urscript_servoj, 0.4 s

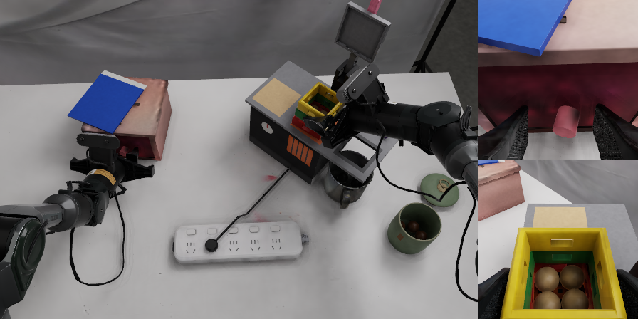R joints -16 111 -79 70 40 -94, 498 -158 199, 58 62 -53, 73 -68 0, 76. L joints -4 123 -55 1 -30 0, 502 246 49, 84 -9 -54, -12 -99 -1, 49. Camera 8 6 847, 51 -1 -86, -2 -100 0
servoj([-0.2801, 1.9403, -1.3821, 1.2211, 0.7049, -1.6335]) # right
rq_move(60) # right
servoj([-0.0768, 2.1532, -0.9621, 0.0226, -0.5153, -0.0013]) # left
rq_move(130) # left

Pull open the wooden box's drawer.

servoj([-0.3686, 1.8302, -1.3166, 1.1545, 0.7996, -1.6026]) # right
rq_move(57) # right
servoj([-0.0793, 2.1518, -0.9648, 0.0145, -0.5020, 0.0025]) # left
rq_move(142) # left
